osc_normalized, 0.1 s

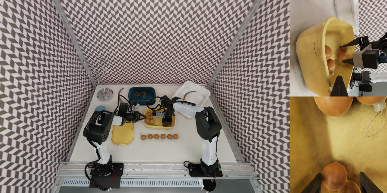R 315 -83 37, -8 14 -99, 98 -17 -11, 55. L 336 74 76, 16 -93 -31, -17 -34 92, 0. Camera -111 64 882, 63 1 -78, 1 -100 0

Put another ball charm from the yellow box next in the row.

[0.002, -0.002, 0.001, 0.000, 0.000, 0.000, -0.13, 0.000, 0.000, 0.000, 0.000, 0.000, 0.000, 1.00]
